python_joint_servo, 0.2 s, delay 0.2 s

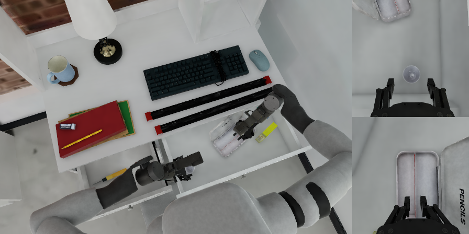R joints 17 63 -42 -83 -1 -19 72, 276 -313 -98, -17 47 -87, 93 36 1, 19. L joints -48 39 92 -119 -38 48 -11, 217 -45 -43, 0 -53 -85, -100 2 -1, 59. Camera 105 44 1028, 30 -11 -95, -34 -94 0
right.servo_j([0.302, 1.097, -0.734, -1.452, -0.014, -0.338, 1.253])
right.gripper.move(0.019)
left.servo_j([-0.844, 0.686, 1.602, -2.073, -0.663, 0.846, -0.200])
left.gripper.move(0.059)

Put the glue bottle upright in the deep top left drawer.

right.gripper.move(0.018)
left.servo_j([-0.786, 0.595, 1.654, -1.924, -0.615, 0.769, -0.177])
left.gripper.move(0.060)
